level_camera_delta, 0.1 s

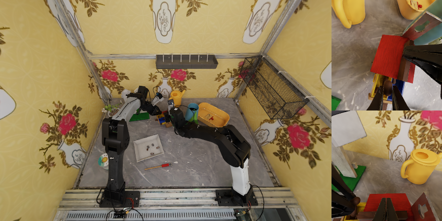R 14 648 547, -32 32 89, 94 0 33, 0. L -50 665 539, 64 75 18, 56 -29 -78, 12. Camera 802, -1 77 64, 100 1 0

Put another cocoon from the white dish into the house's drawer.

R504529493492499492500 L499508501500500500499
